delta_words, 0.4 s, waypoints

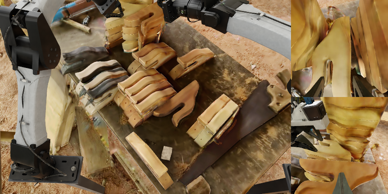R 41 459 603, -62 39 68, 74 0 67, 0. L -111 517 642, 46 83 32, 48 7 -87, 49. Camera 657, -2 88 47, 100 2 0

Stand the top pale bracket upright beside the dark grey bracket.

R down 41 away 9 tipnear 2 tipright 2 L right 13 down 31 away 1 tipnear 3 cw 2 close 1
